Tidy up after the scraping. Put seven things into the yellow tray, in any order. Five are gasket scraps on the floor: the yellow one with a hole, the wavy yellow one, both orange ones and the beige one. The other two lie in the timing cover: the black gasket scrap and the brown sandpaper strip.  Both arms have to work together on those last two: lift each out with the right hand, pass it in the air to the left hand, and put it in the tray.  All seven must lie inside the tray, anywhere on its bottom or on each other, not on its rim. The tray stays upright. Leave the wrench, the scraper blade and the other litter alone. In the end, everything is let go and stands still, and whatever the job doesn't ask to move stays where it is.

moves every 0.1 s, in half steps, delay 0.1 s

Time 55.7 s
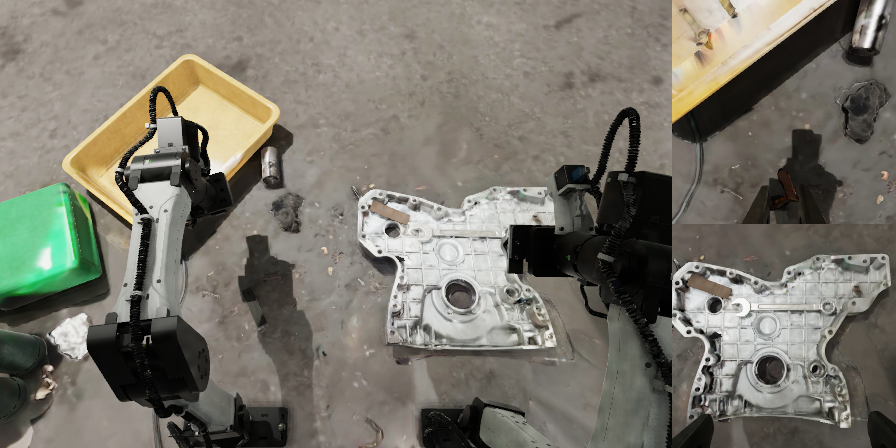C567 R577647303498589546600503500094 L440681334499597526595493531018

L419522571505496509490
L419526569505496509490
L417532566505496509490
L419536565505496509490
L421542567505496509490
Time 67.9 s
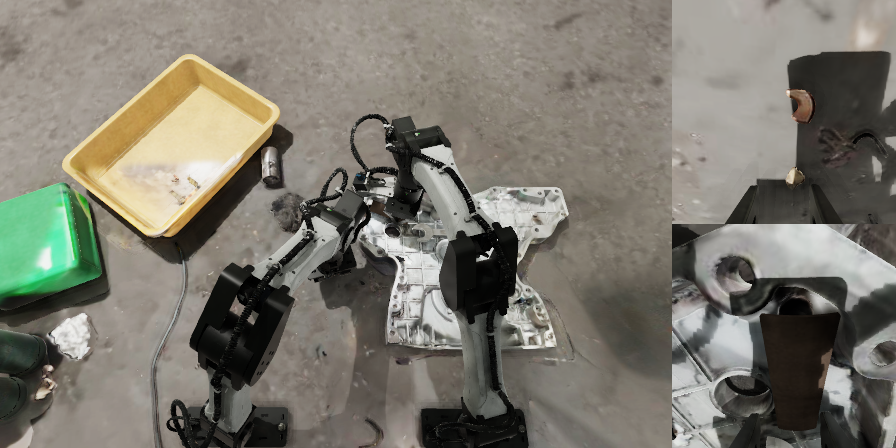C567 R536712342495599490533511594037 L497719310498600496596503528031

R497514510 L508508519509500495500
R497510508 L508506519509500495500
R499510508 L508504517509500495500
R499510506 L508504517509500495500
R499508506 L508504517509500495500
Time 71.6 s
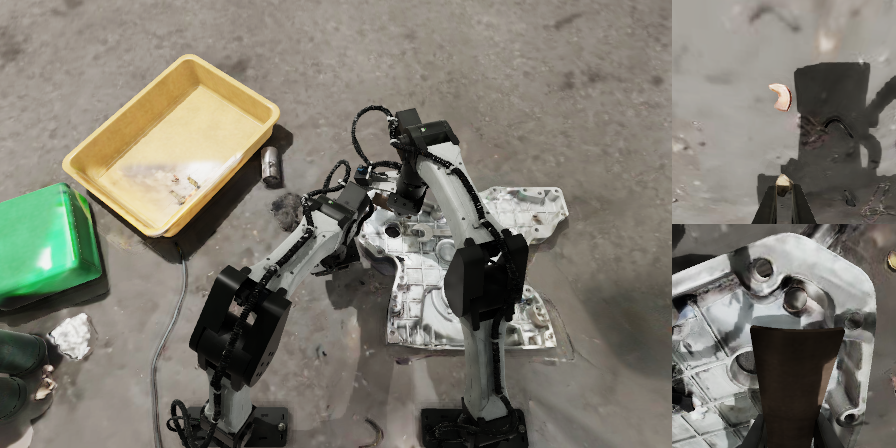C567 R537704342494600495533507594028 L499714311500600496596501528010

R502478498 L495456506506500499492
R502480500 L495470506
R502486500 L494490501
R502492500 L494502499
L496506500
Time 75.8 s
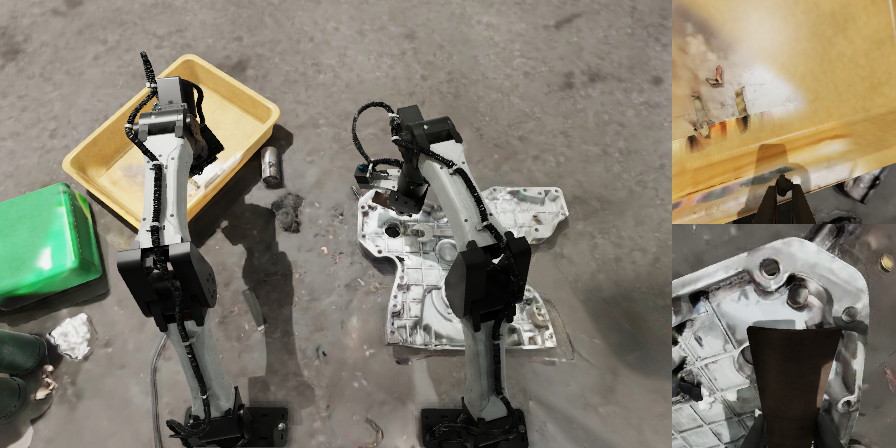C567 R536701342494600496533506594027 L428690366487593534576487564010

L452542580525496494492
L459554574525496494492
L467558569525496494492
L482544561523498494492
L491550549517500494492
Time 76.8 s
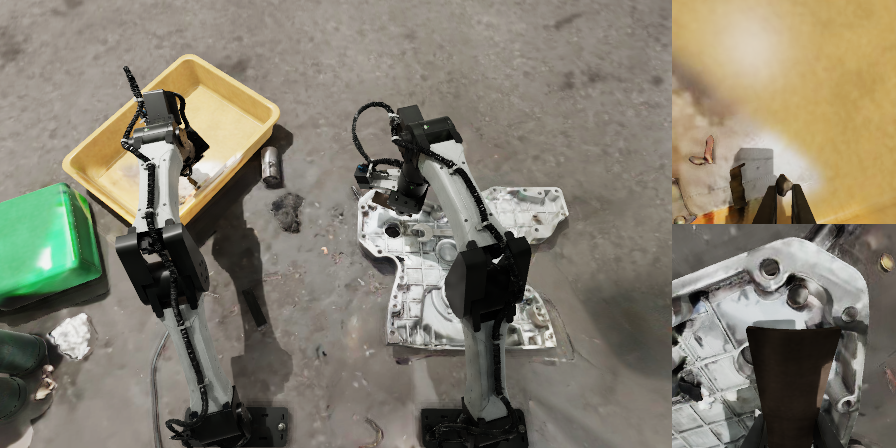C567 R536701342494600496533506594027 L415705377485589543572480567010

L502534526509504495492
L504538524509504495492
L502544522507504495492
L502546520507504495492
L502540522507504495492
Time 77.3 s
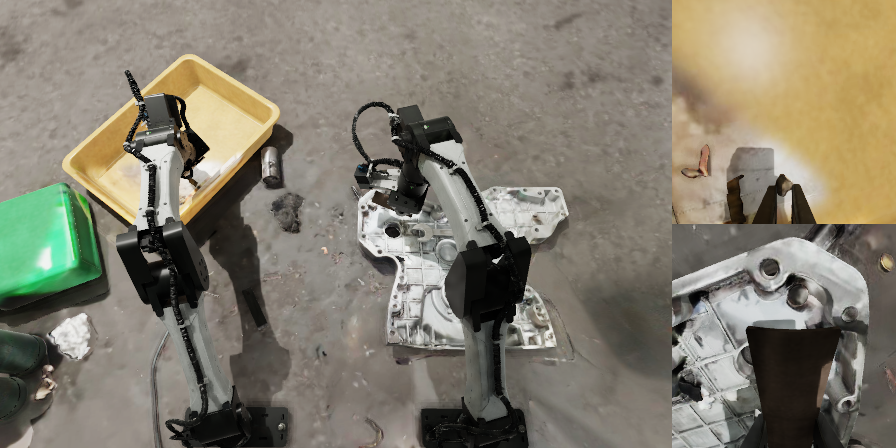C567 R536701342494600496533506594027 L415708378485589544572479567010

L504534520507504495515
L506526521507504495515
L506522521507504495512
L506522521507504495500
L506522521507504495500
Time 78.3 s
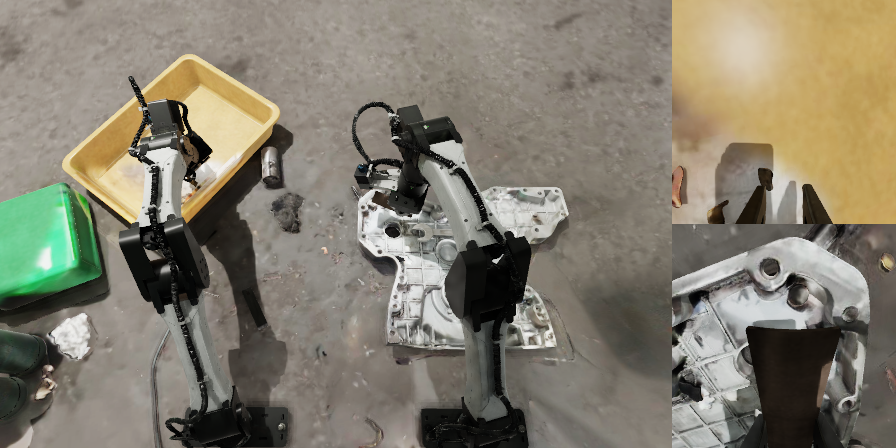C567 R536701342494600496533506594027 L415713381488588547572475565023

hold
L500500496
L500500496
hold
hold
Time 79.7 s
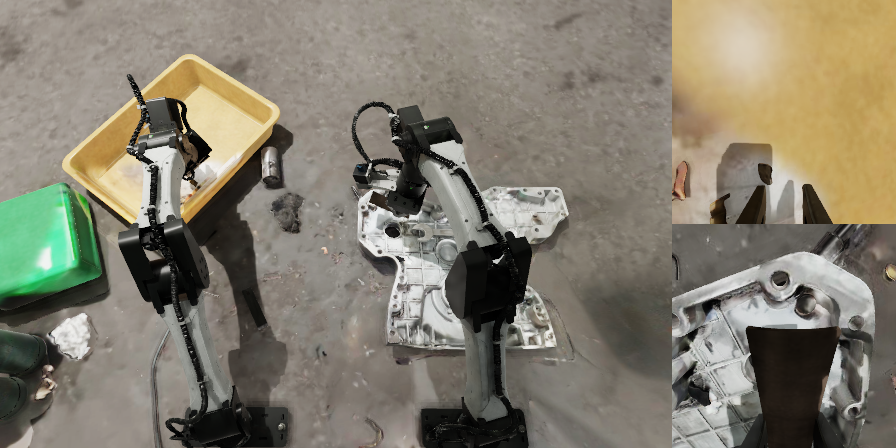C567 R534700341489599495533509594027 L415711380489588546572475565023

R451462491500510524490 L537392465508512497500
R441466488498510526490 L548396456511516495500
R433466488495510528490 L557408447513520495500
R427462487495510530490 L559406453518524496500
R425460489495510530490 L564408462522526496500
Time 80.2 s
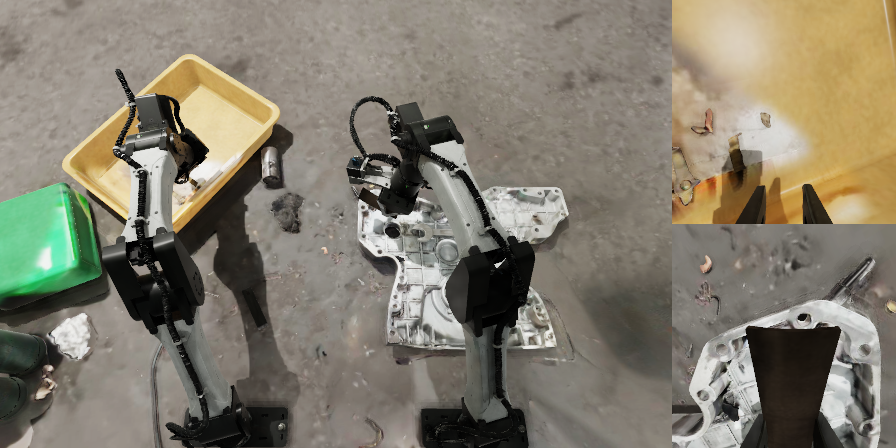C567 R527696339475597494535515592027 L420698370494588547574472562023

R425458491495512530490 L567406470526526496500
R423458491495512532490 L571412469528526497500
R423462489495512532490 L573416467528526497500
R422466493495512532490 L574420465528526497500
R423468491495510532490 L574422465530526497500
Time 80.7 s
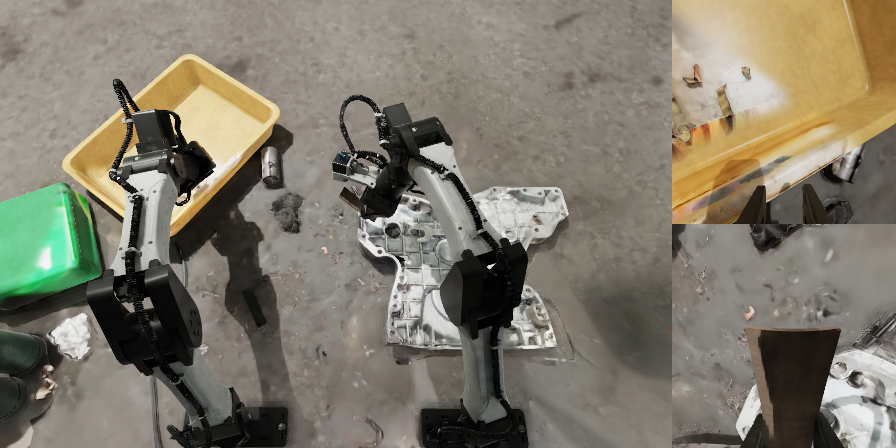C567 R515693337460591491537525589027 L430689359503584554579465551023

R423474489493510531490 L576426463530526497500
R423478487491510531490 L576430461530526499500
R421476488491510531490 L576432461532526499500
R421476488491510533490 L576436459532524499500
R421474490491510533490 L576440459532524499500
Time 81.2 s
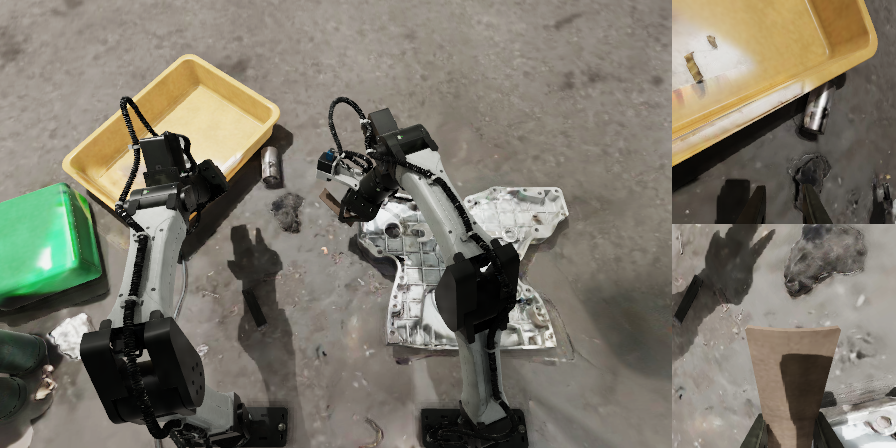C567 R503692334447584488537536586027 L441683348512578561583458538023

R421472490491510533490 L574440459532524499500
R420470492493510533490 L574442459532524497500
R421470490491508533490 L574442457532522497500
R421470490491508533490 L576446459532522499500
R424468495493508531490 L574448463532520499500
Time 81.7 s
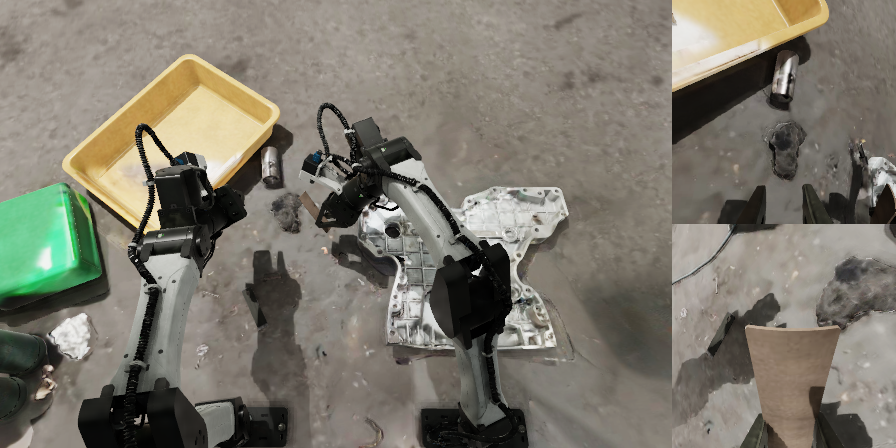C567 R491692331434574485535548581027 L454679336520570568585453523023

R440472496496506526490 L556452477528516499500
R448468499496506524490 L548458484522510498500
R454466500498504522490 L545462490518506498500
R458468498498504520490 L545468488514506497500
R462470496498502518490 L535470489514502499500
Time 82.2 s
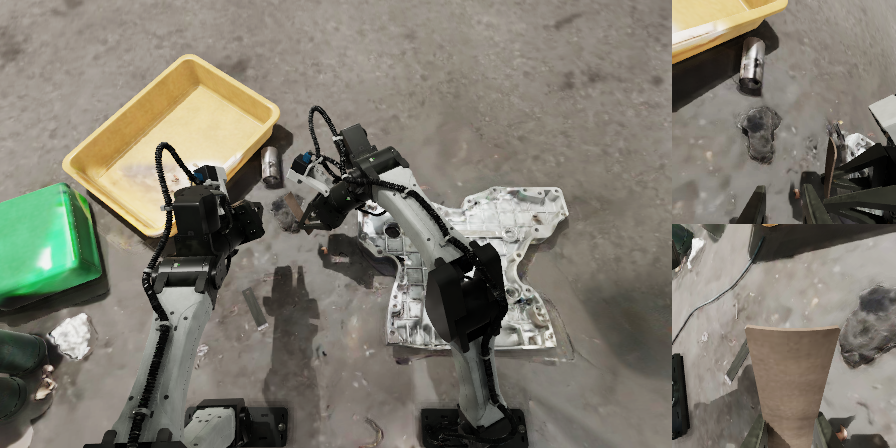C567 R483691330427566484533555577027 L464676329526565572587451512023

R466472497500502516490 L523470492514498499500
R470472497501502514490 L518474500512498499500
R470472497501500514490 L515478509512498501500
R470470497501500514490 L515480515512498501500
R470472497501500514490 L517484516512498501500
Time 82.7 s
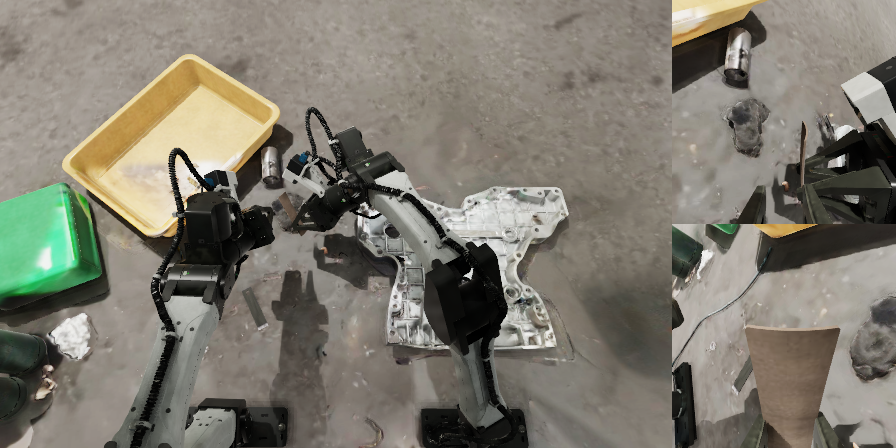C567 R480691329424562484532558575027 L468675328528563572586450510023

R472474497501500514490 L515490515510498501500
R476476496501500512490 L511492515508498501500
R480474498503500510490 L507492513508496501500
R482472498503498510490 L505492513506498501500
R482470498503498510490 L505490511506498501500
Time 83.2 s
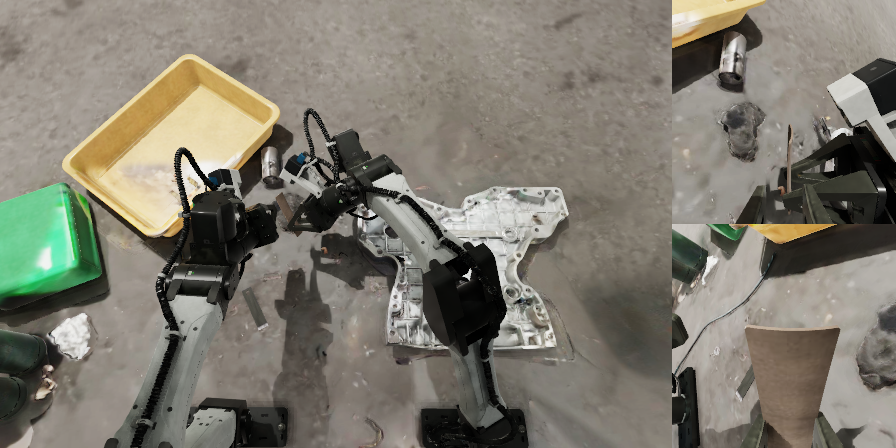C567 R478691329422560484531560574027 L469675329528562573586450509023

R484472498503498508490 L505490511506498501500
R486474499503498508490 L505488511508498501500
R490480501503500506490 L505490509506498501500
R494486503 L503492506
R498494504 L500496502
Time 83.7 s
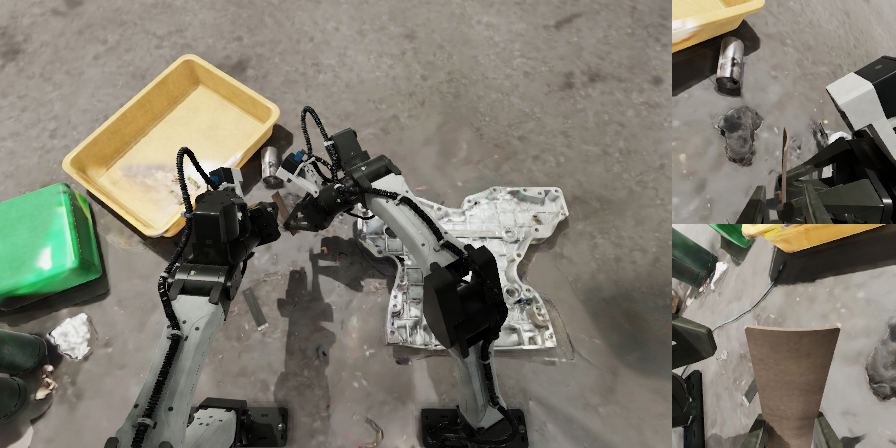C567 R476688328420557484528560575027 L470674330527560575586450509023

L500498502
R502504500
R500504500
R502504500
R502504500
R502504500
R502504500
R500504500
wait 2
L503504510
L506506519
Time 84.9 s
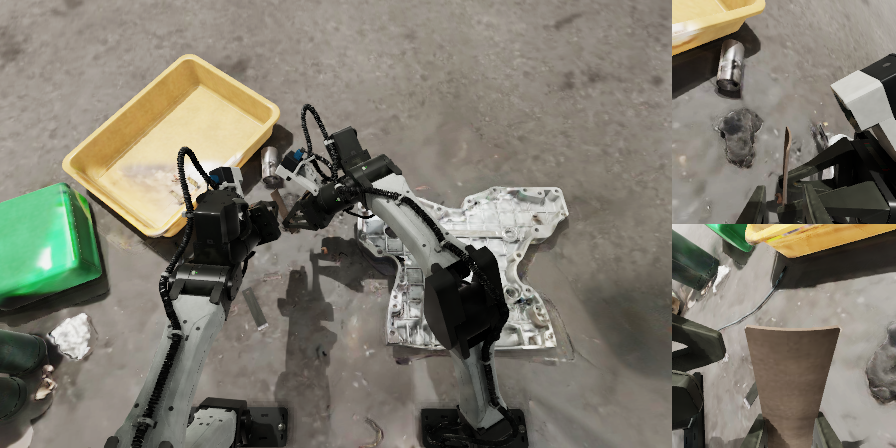C567 R476687329419557485528560575027 L470674330527560575586450509023

L506506519
L506498521
L504490522506500501500
L504490524508500501500
L504490522506500501500
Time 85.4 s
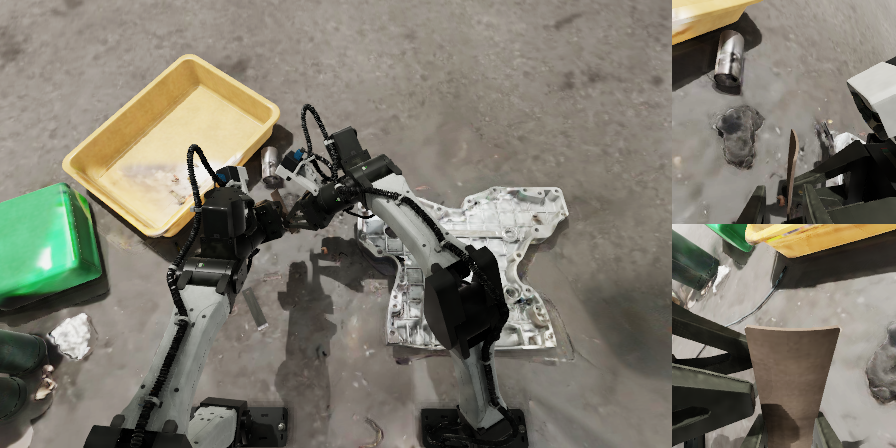C567 R476687329419557485528560575027 L471678332527562573586450510023

L504486522508500501500
L504486522508500501500
L502484520508498499500
L500482516508498499500
L499478514506498499500
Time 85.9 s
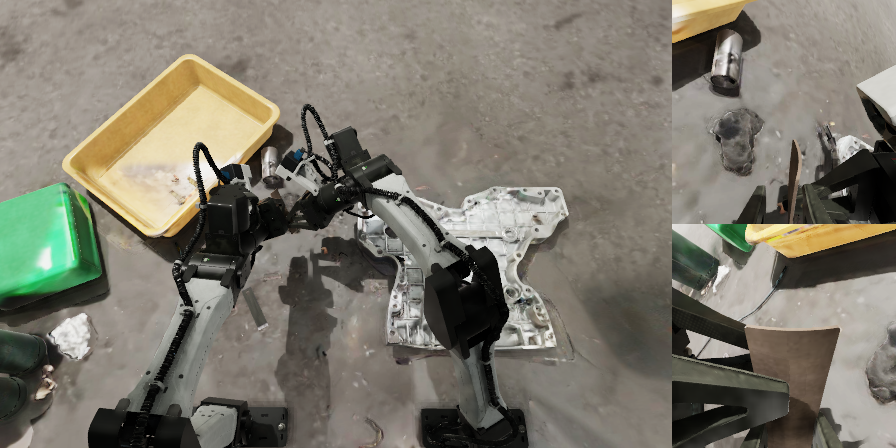C567 R476687329419557485528560575027 L472680334527562573586451510023

L499480512
L499482510
L499482508
L499486506
L500492504
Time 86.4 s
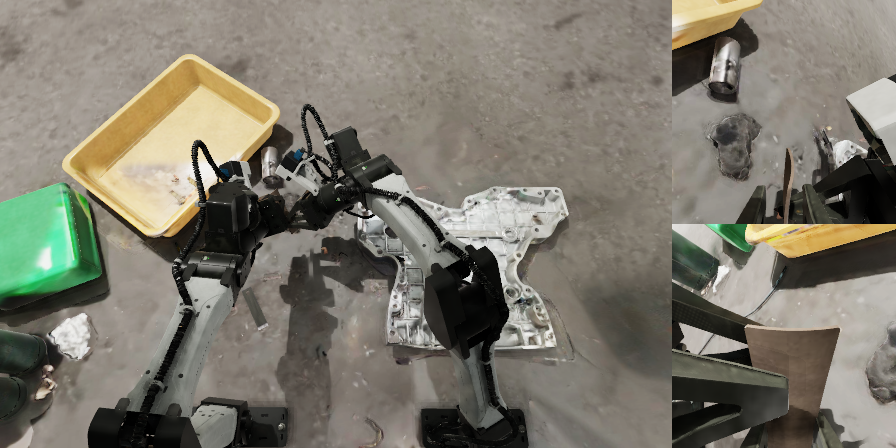C567 R476687329419557485528560575027 L472679335527561575586450509023

L500496502
hold
hold
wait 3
L500500500500502500477
L500500500500500500477
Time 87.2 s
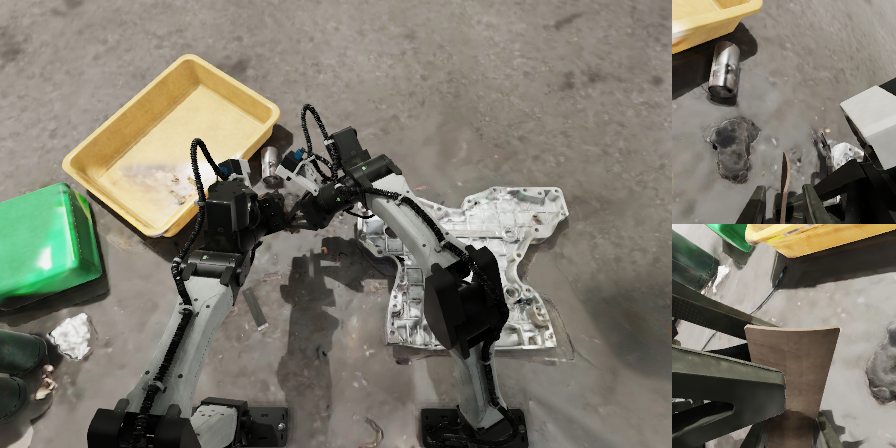C567 R476687329419557485528560575027 L472678336527560575586450509015

L500500500500500500493
hold
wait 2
R500502500500500498516
R500502500500500498516
R502502500500500498514
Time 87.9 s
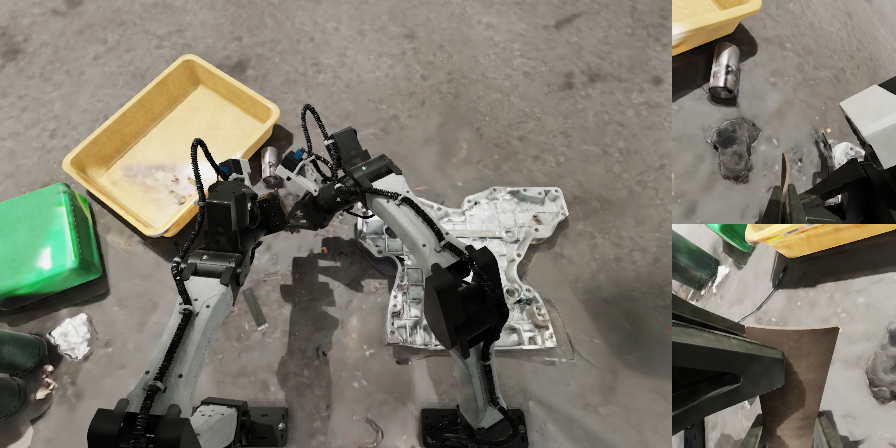C567 R476687329419557485528560575035 L472678336527560575586450509003

hold
hold
hold
R524492498 L487502505500510518499
R549484497 L473502509501516532499
R563480494490506495500 L461506512498522546499
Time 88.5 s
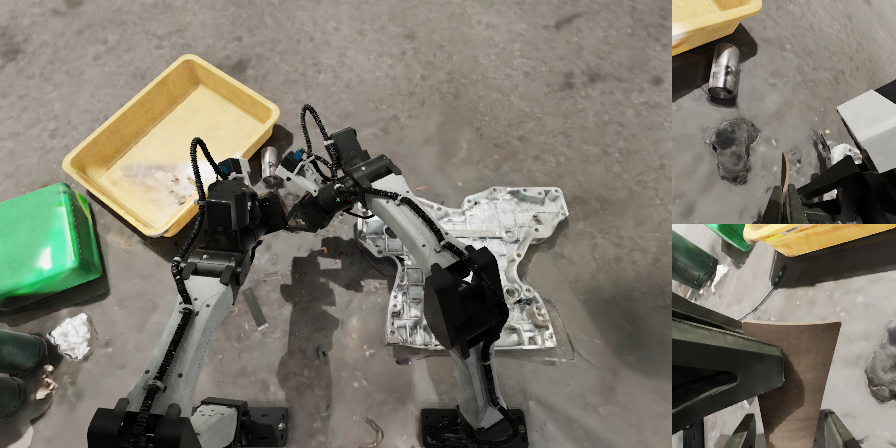C567 R476688329420558484529560575042 L472677337527560575587451508003

R571476491481512490500 L451516507493524552499
R569470489473520485500 L445524503489526555499
R562468484466526481500 L444530499487528557499
R556470483462530478500 L446530497485528557499
R556470485460534476500 L446530495485530557499
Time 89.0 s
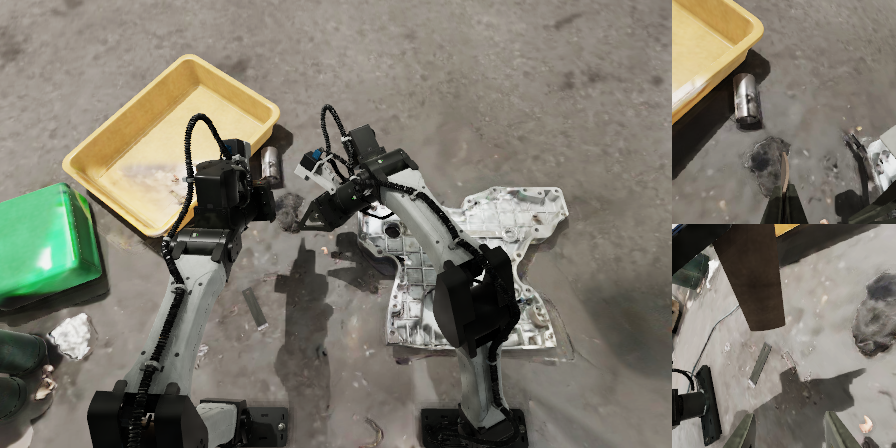C567 R486688328423562483540567563042 L465675342520565573597477493003

R559466492462538476500 L446530495483530557499
R559464492464540474500 L444530493481530556499
R559462492464540474500 L444530493479532554499
R557464491466540475500 L444530493479532554499
R559468490466542475500 L445530491477532554499
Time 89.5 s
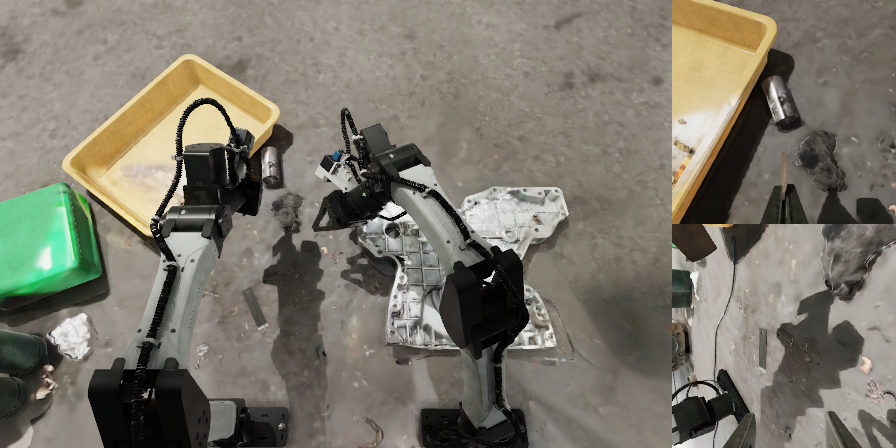C567 R494688326431570482561570536042 L457676346511572568597508476003

R561470488466542475500 L445532491477532552499
R561472488466544475500 L445530489475534552499
R560476486464544474500 L443530489473534552499
R560480484464546472483 L443530489471534549499
R560480482464546472483 L445532487471534549499
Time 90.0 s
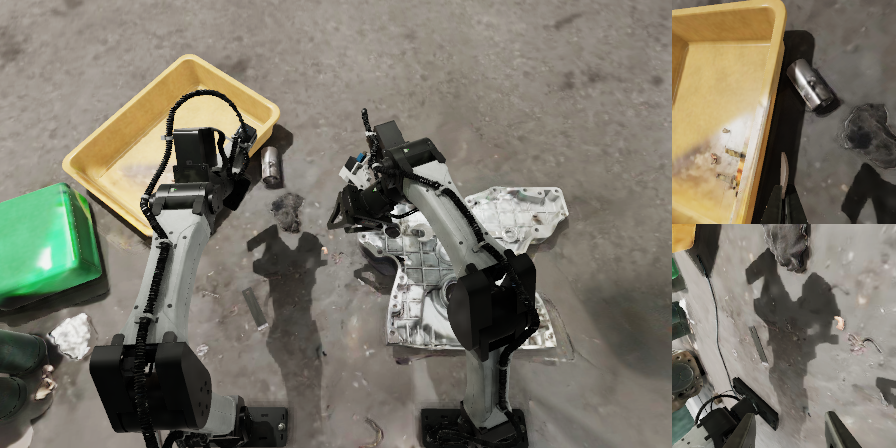C567 R502688325438576483577564506038 L448676349500578563584534458003

R562480482466548473491 L445532485469536547499
R562480480468548473500 L445534485467536547499
R564484478469548471500 L445532487465536547499
R565490476467548471500 L445534485465536547499
R565494474465550471500 L445536483464536545499
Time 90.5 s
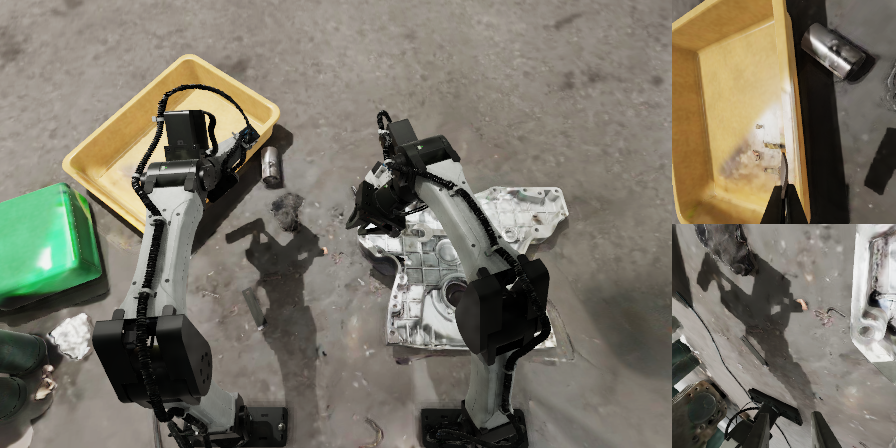C567 R510687324445582485583550475026 L439677353490582557561550439003

R565496472465552471500 L444538481462536545499
R565494470467552469500 L431540487467528533499
R565492470469552469500 L421544490472520523499
R565492470469552469500 L412550494477510514499
R567494470469554469500 L412552498479506508499
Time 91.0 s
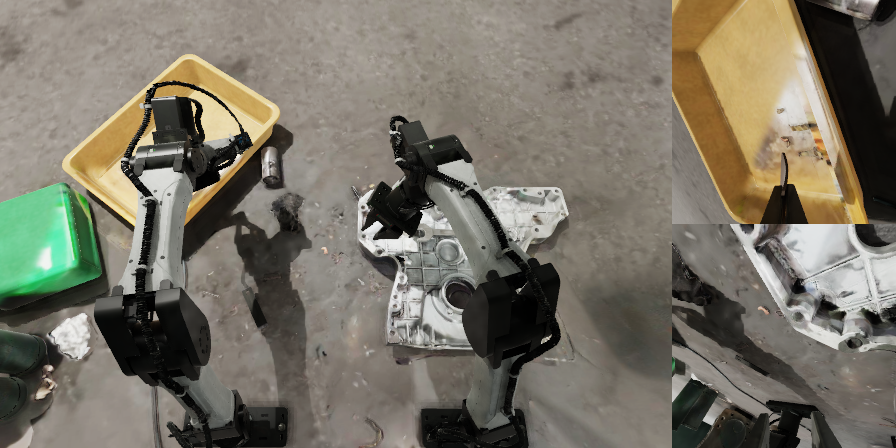C567 R518688323454588485578531445026 L428679357481584551539554425003

R567496470471554469500 L419554502482506502499
R567498468471554469500 L425554505484506500499
R567498468473554469500 L431560505486506499499
R565500468473556469500 L437562508486506495499
R565504470475556469500 L441566512488508495499
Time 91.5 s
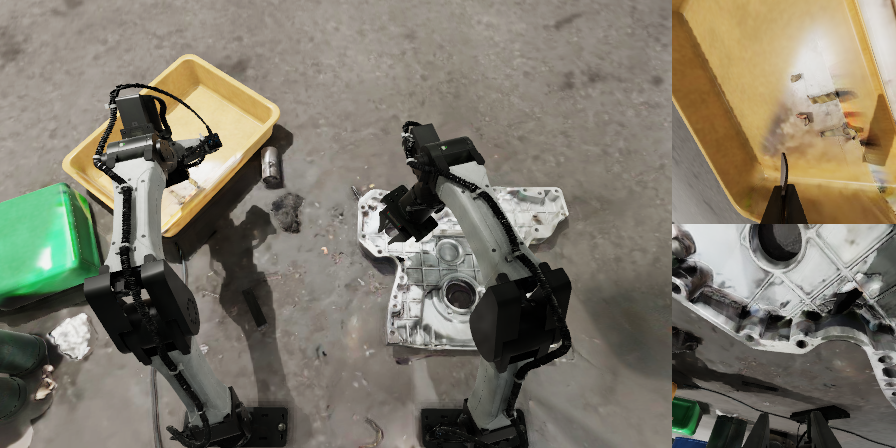C567 R526689321463592484561511422026 L411686361476585547537552423003

R563508470475556467500 L440568516493508493499
R565522470479548472500 L447576513493508493499
R563530472484538476500 L453576512495506493499
R552524479490526483500 L469560507495506493499
R539526494499516490500 L480554504495506493499
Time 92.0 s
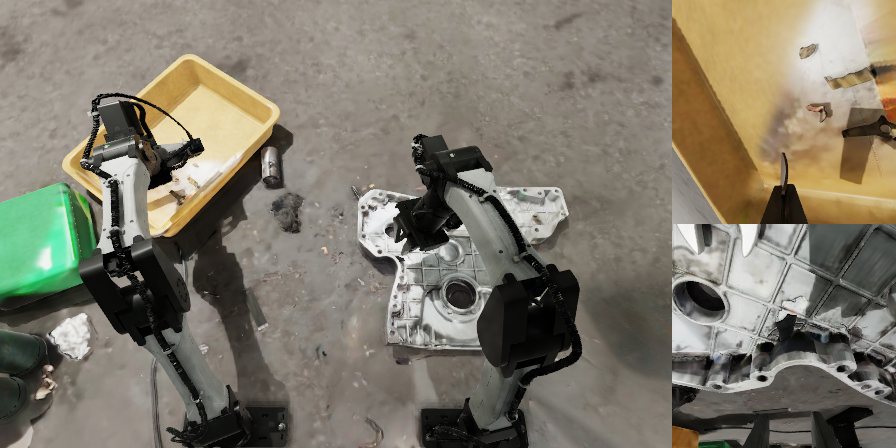C567 R535695317472594480539492408026 L399697365477586544536550422003

R526526500503510492500 L486548503497506494499
R522530498503508494500 L486550501497506494499
R520526500503506494500 L486554497497504494499
R520516500502506496500 L489550493495504491499
R518512500500506496500 L493550489493504491499
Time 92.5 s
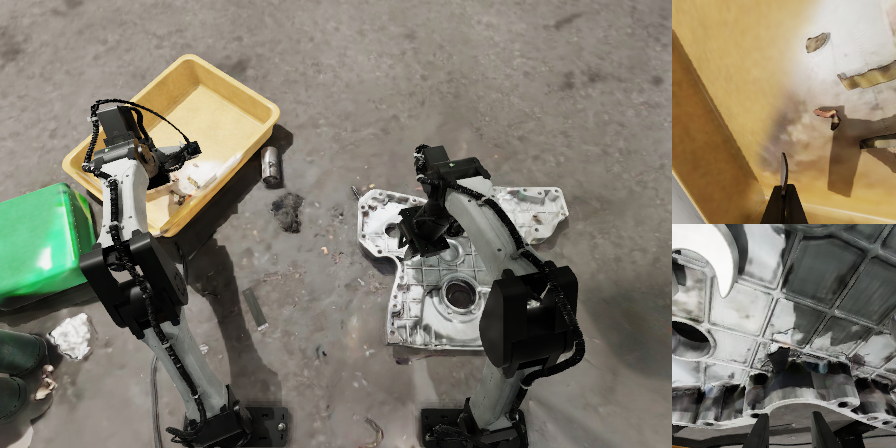C567 R536701317473594481536492407026 L395702368476586546535552422003

R518512500500506496500 L497552486491504491499
R516516496499506494500 L499552486491504491499
R515518493497506494500 L500552484493504491499
R513520493497506494500 L500554484493504491499
R513518495496504496500 L500554482491502491499
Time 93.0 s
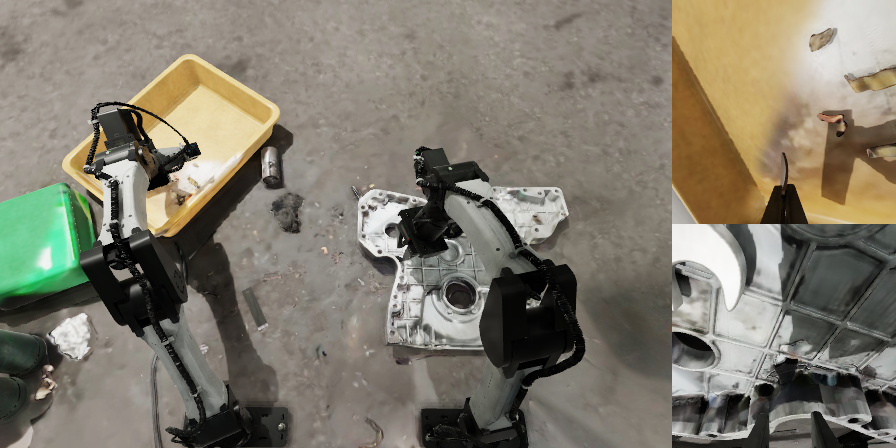C567 R536704318473595483535494407026 L394704369477585547535553422003

R515516493496504496500 L502552478489502491531
R515512491494504495500 L502552476489502491531
R515510489495504493500 L502548476489502491520
R515508487493504493500 L504548476489502491500
R515510487493504493500 L504548474489502491500
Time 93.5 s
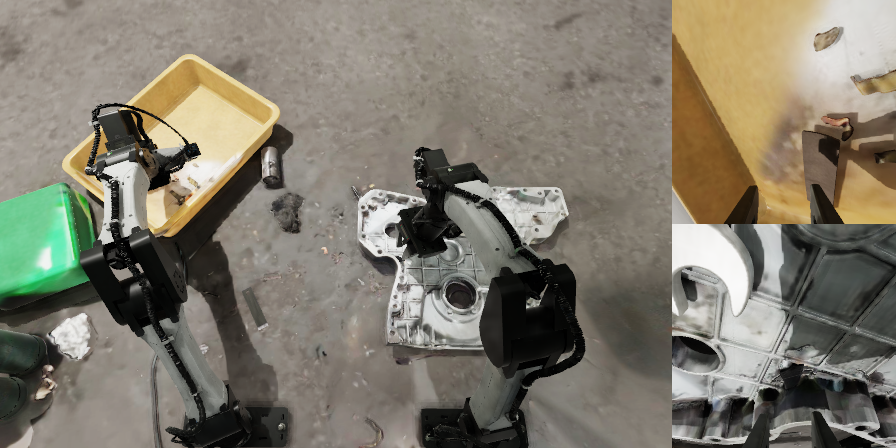C567 R536705319472595484535495406026 L394705370476584548534554423032

R513508489494504495500 L504548474487502491500
R511506489494502495500 L504542476489502491500
R509504493 L504526484493502493500
R506500497 L505514488494502495500
R504500496 L507506493
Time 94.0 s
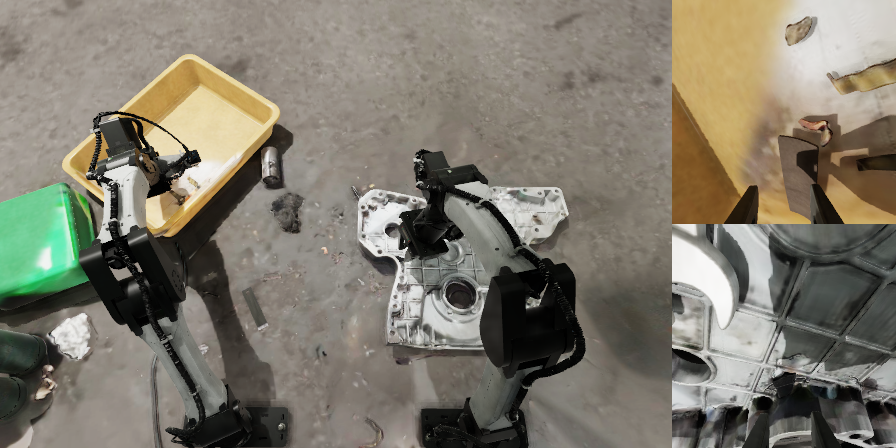C567 R538706318474595483534493406026 L393710367479587545536550421032

R502500496 L507504495
R501500494 L505504494
R501500494 L505504494
R500500496 L502502496
hold
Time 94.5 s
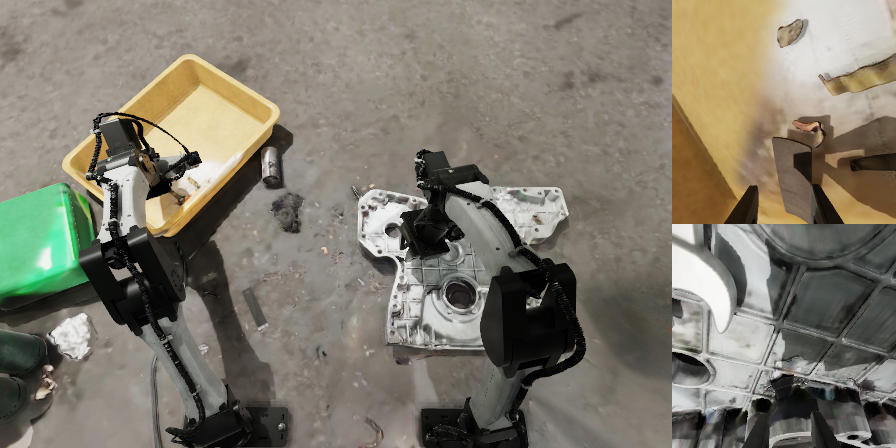C567 R538706317475595483533492406026 L394711367480587544536548420032

hold
hold
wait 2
L502472500
L504446500502500502500
L516414496506500503500
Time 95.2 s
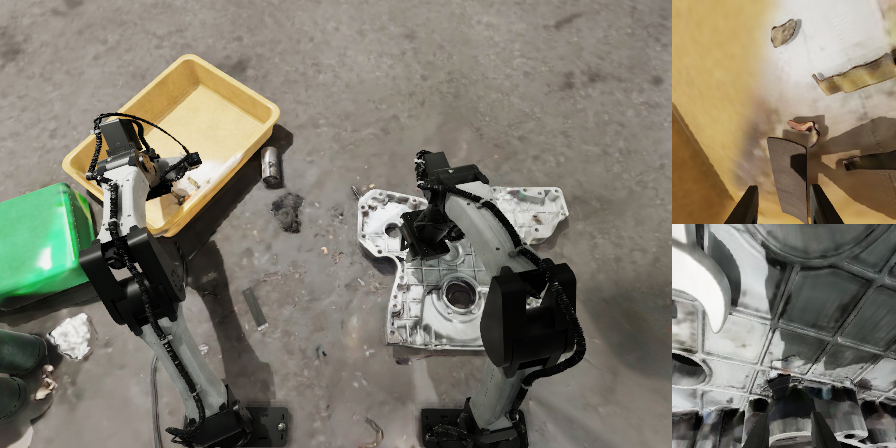C567 R538706317475595482533491406026 L394711365481588542536547419032

L526380496512498503500
L533374493513484495500
L539370496513470489500
L541384496512458483500
L539402490508450479500
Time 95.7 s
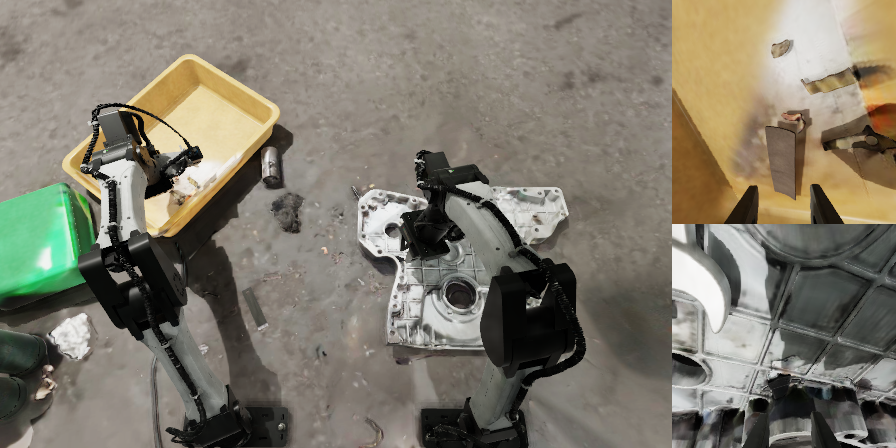C567 R538706317475595482533491406026 L399703363483590540543543421032

L540416482506446476500
L538420478504444476500
L538422480504442478500
L540422480506440480500
L540426480506440482500
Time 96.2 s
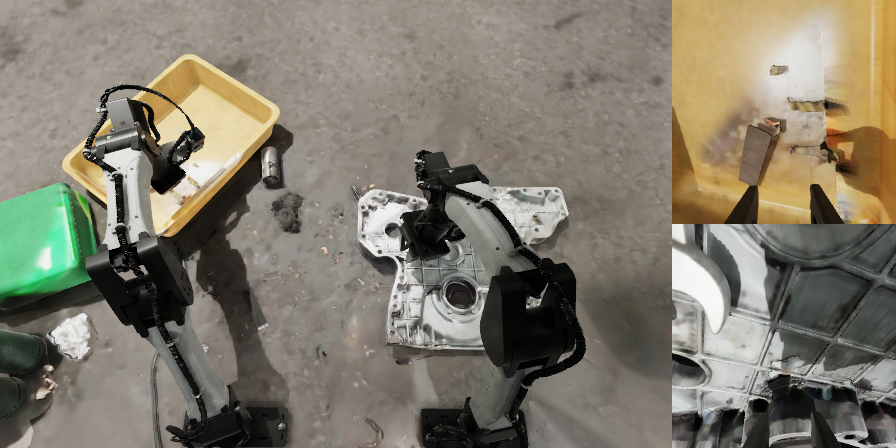C567 R538706317475595482533491406026 L408698360488594533571531436032

L542434476504440482500
L538428478504440484500
L538424482506438484500
L536426481505438486500
L538434478503438486500
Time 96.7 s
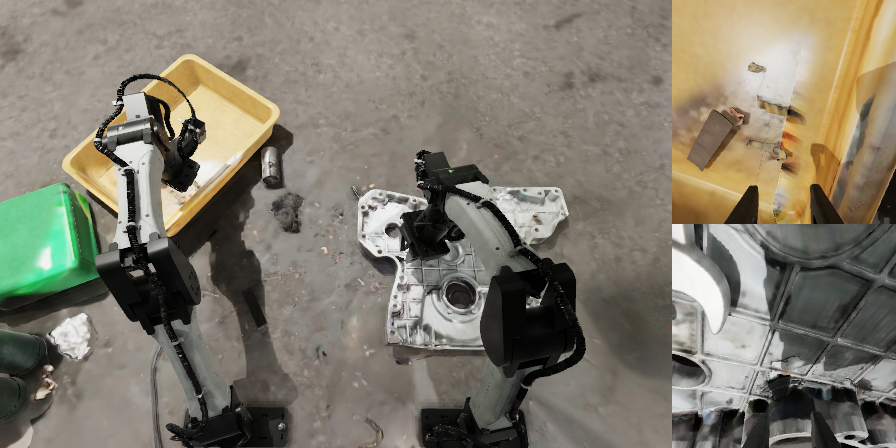C567 R538706317475595482533491406026 L416697357492596525589518459032

L540440476501438486500
L540440478501438488500
L540440480501440488500
L540442478501440490500
L540450476499438490500
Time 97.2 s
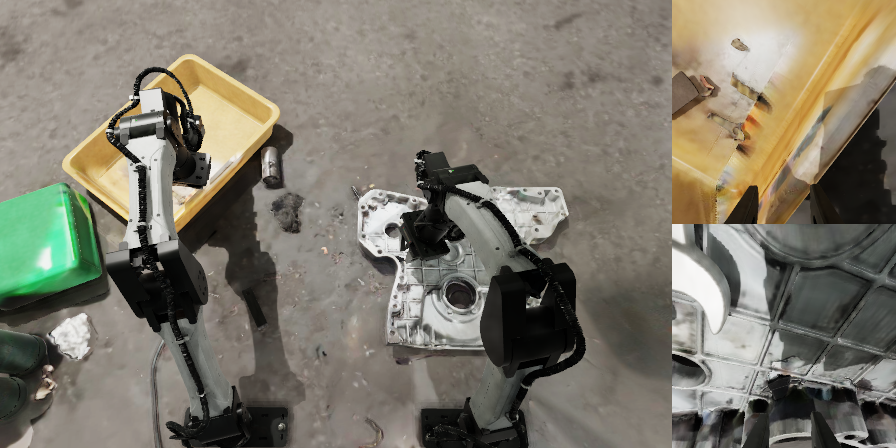C567 R538706317475595482533491406026 L425694354495598518600506494032

L542454476497438490500
L542452478497438490500
L542454478497438490500
L553464473495446489500
L562472466495456491500
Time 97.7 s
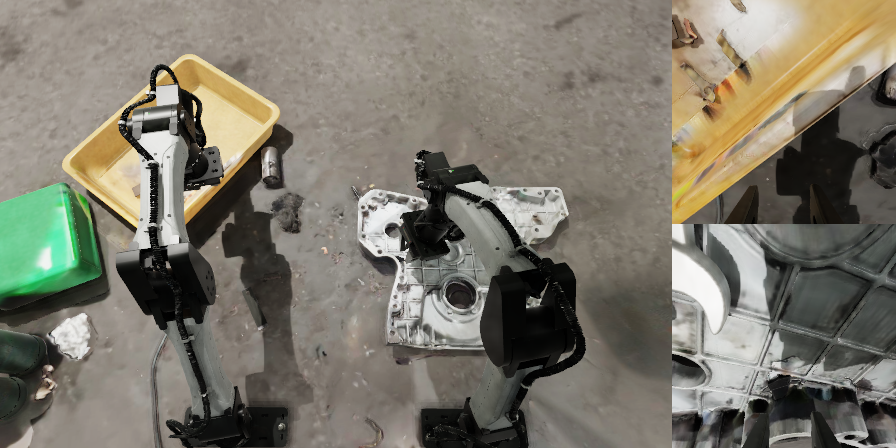C567 R538706317475595482533491406026 L433691350498599511596499528032

L576474463497470494500
L583470456498480496500
L584458462506488499500
L581452470512490499500
L579456477514492499500
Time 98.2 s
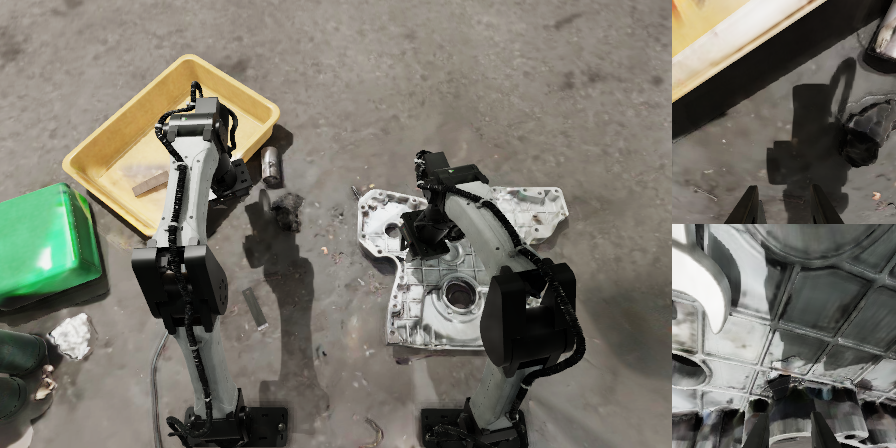C567 R538706317475595482533491406026 L448694342500600500592500540032

L576466479514492499500
L576476479512492499500
L578478479512492499500
L578480481514492499500
L576482481514492499500
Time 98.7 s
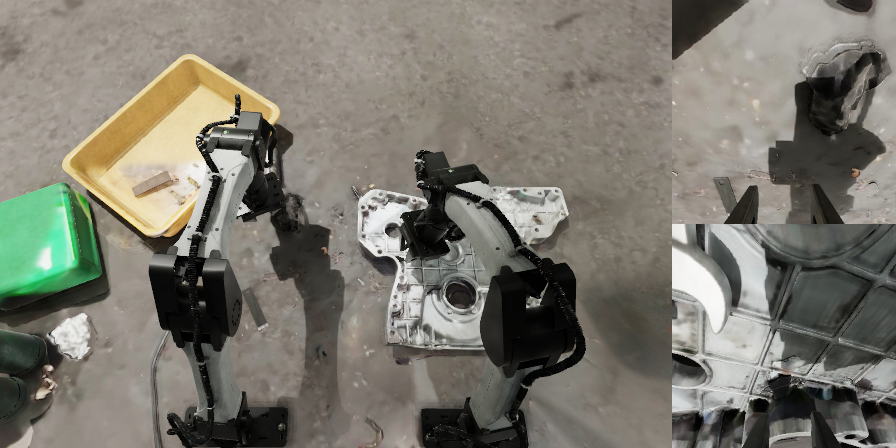C567 R538706317475595482533491406026 L464696334501600497592500540032

L574486481514492499500
L574488483514492499500
L574492485514492499500
L574496485512492499500
L570502487512492497500
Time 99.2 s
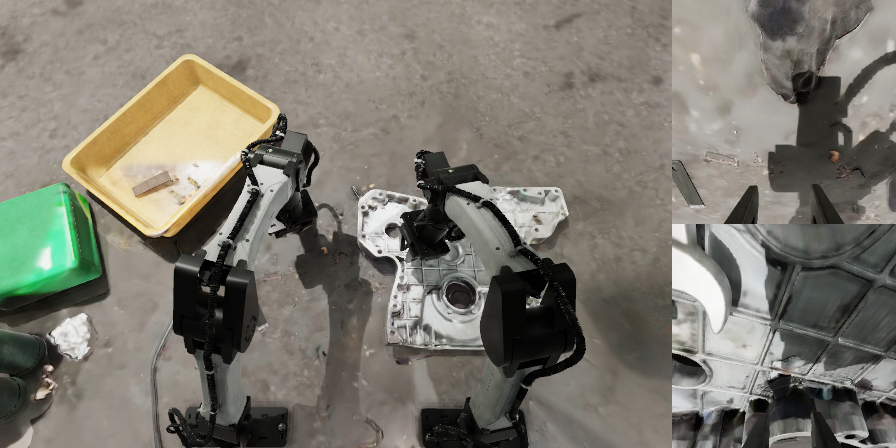C567 R538706317475595482533491406026 L480702328500600495592502540032

L563504488512492497500
L545498494512492497500
L536498501514492497500
L530500505514492499500
L526504502512494499500
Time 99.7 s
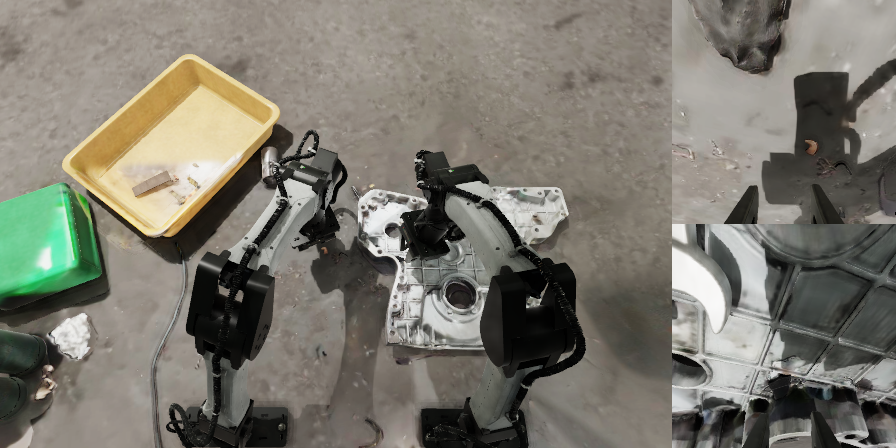C567 R538706317475595482533491406026 L489708323500600495591503541032

L526500504510496499500
L519496508510496499500
L513496507510496499500
L512502505508496501500
L512506503506496501500
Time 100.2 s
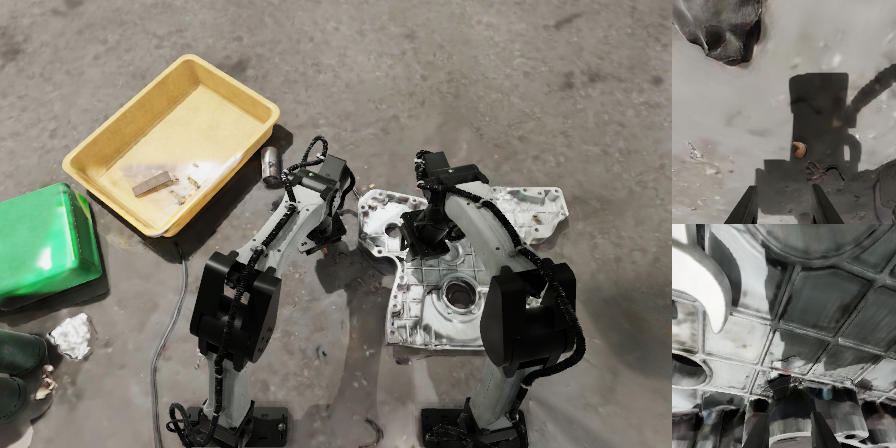C567 R538706317475595482533491406026 L492711323500600496591501542032

L512504505506498501500
L512508505506498501500
L508508503
L508506503
L508502505
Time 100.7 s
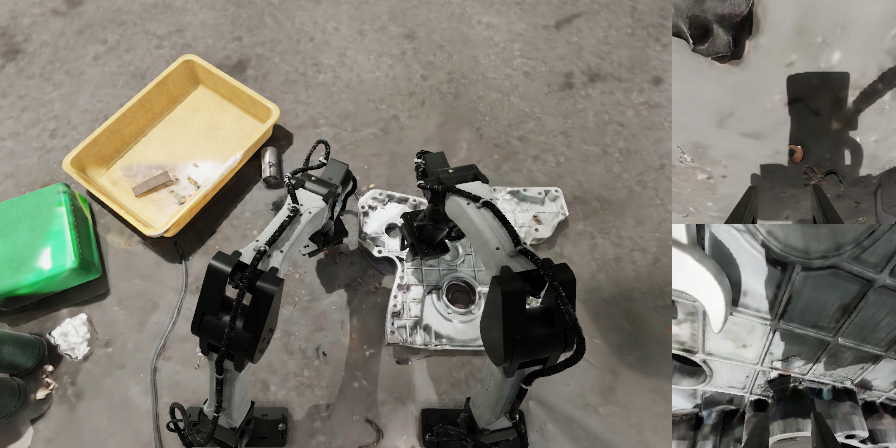C567 R538706317475595482533491406026 L493712322500600497591501542032

L506500505
L506500505
L504500504
hold
hold
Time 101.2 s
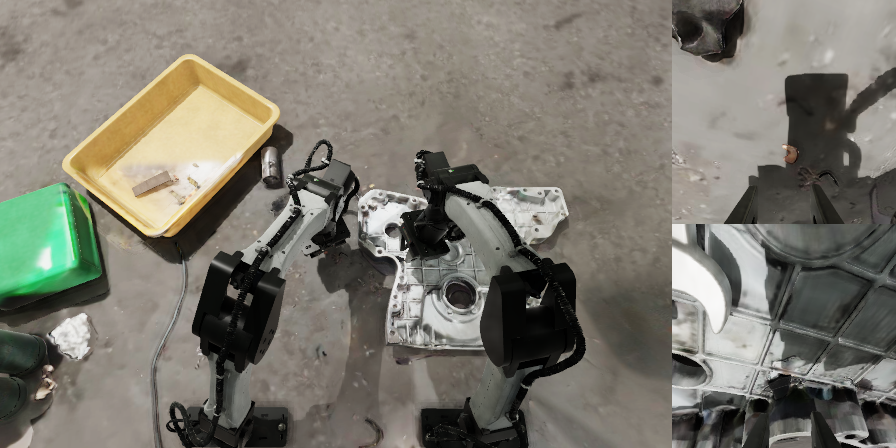C567 R538706317475595482533491406026 L495713323501600498590500543032

hold
hold
R498508502502494496500 L500508502
R498514504505490492500 L500514504
R495520506505486488500 L501518506
R497520508507486489500 L500516504
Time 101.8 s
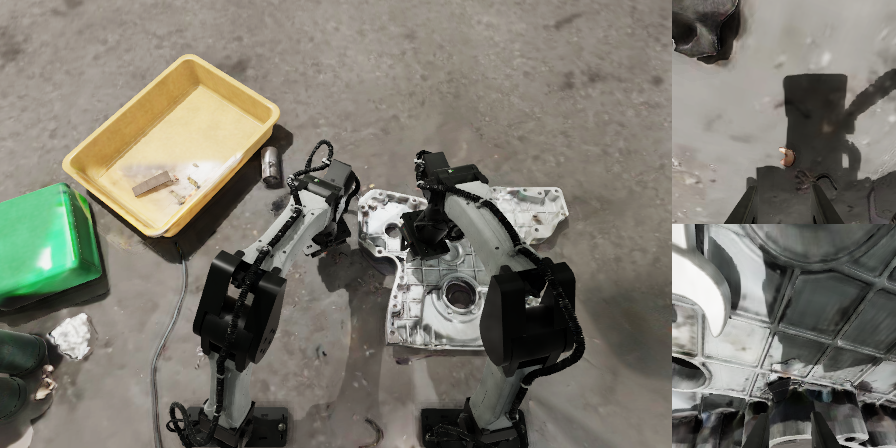C567 R539706317476595482533490406026 L495714323501600499590499543032

R493520507507486491500 L500516504
R491518509507490495500 L500516504
R491520507506492497500 L499518506
R491520507506492499500 L500516504
R491516505504492498500 L500510504
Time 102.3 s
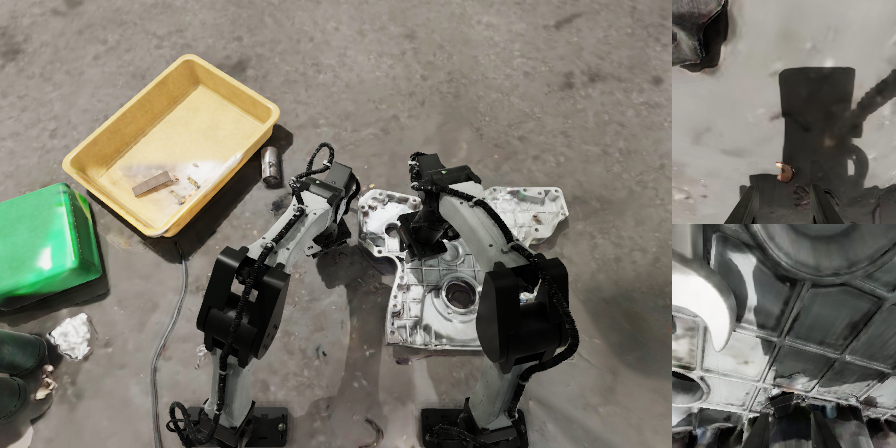C567 R539709318480596482536490407026 L495717324501600499590500543032

R494516501504494498500 L498506502
R494514499502494498500
R494512499504494498500
R494512497502494498500
R494512495502494498500
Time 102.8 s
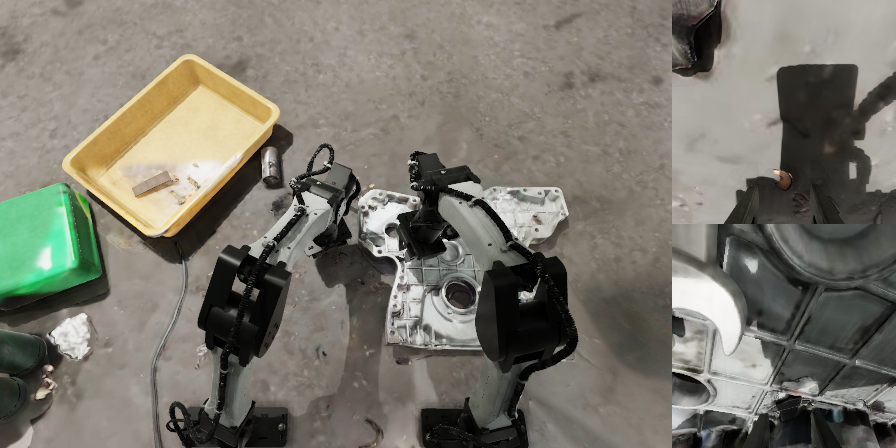C567 R538709319480596483536491407026 L495718324501600499590499543032

R495510493500494498500
R499508494
R500504498
hold
hold
